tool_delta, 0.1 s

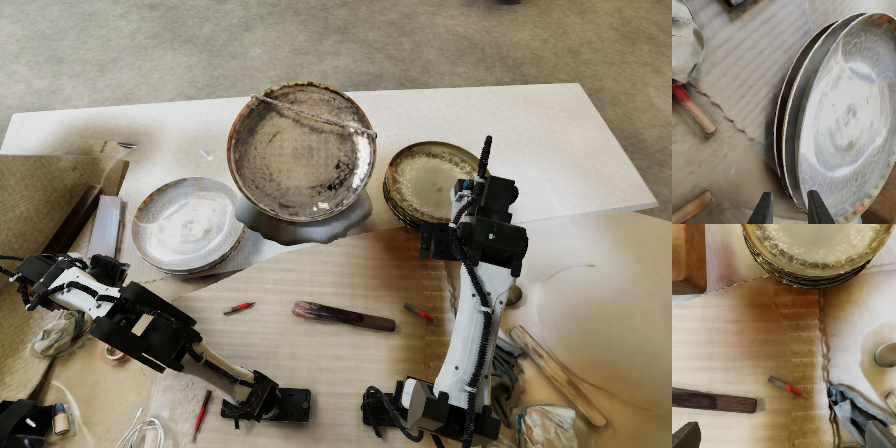R 231 673 366, 2 88 47, 100 2 -7, 94. L -504 864 391, 5 77 64, 37 -61 70, 20. Camera 986, 1 85 52, 100 -1 0

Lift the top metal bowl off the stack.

L505483517493499485499
